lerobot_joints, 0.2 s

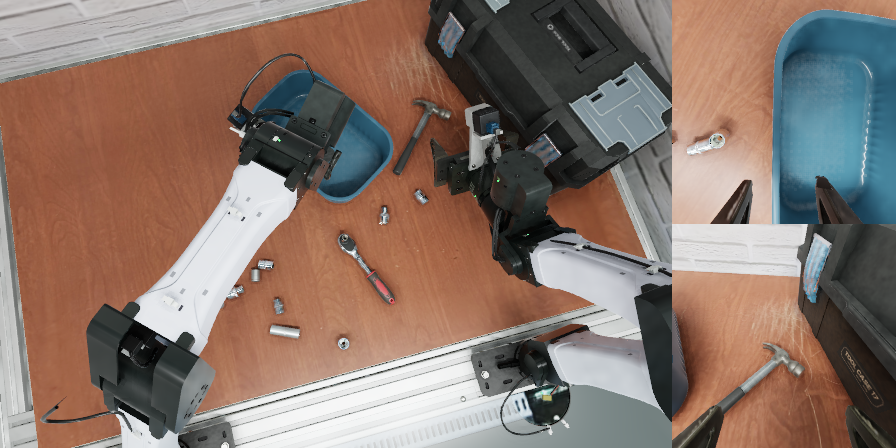R joints 6 88 22 41 5 -1, 384 -280 88, 90 0 -43, 3 -100 5, 87. L joints -43 129 115 -60 -17 -77, 403 2 100, 38 4 -93, 53 -82 18, 40. Camera 153 -1 768, 20 -6 -98, -25 -97 0
{"right_j1.pos": 5.7, "right_j2.pos": 87.9, "right_j3.pos": 21.7, "right_j4.pos": 41.3, "right_j5.pos": 5.4, "right_j6.pos": -1.3, "right_grip.pos": 100, "left_j1.pos": -42.8, "left_j2.pos": 129.2, "left_j3.pos": 114.6, "left_j4.pos": -59.9, "left_j5.pos": -16.5, "left_j6.pos": -76.6, "left_grip.pos": 46}

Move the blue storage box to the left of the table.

{"right_j1.pos": 5.7, "right_j2.pos": 87.9, "right_j3.pos": 21.7, "right_j4.pos": 41.3, "right_j5.pos": 5.4, "right_j6.pos": -1.3, "right_grip.pos": 100, "left_j1.pos": -42.9, "left_j2.pos": 129.6, "left_j3.pos": 115.0, "left_j4.pos": -60.5, "left_j5.pos": -17.0, "left_j6.pos": -76.4, "left_grip.pos": 46}
